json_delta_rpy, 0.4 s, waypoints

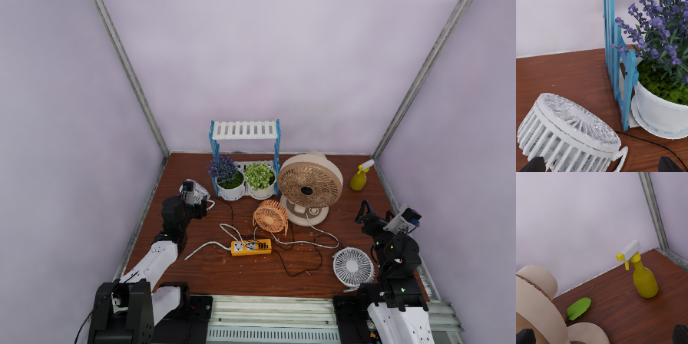R 236 -333 259, 98 -17 -5, -17 -89 -41, 93. L 351 293 164, 93 -9 -35, -13 -99 -8, 77. Camera -134 41 883, 65 1 -76, 0 -100 -1

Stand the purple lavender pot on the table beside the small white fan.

{"left": {"position": {"x": -2.2, "y": -47.8, "z": 6.9}, "rotation": {"roll": 9.6, "pitch": 10.9, "yaw": -22.0}, "grip": 0.67}}
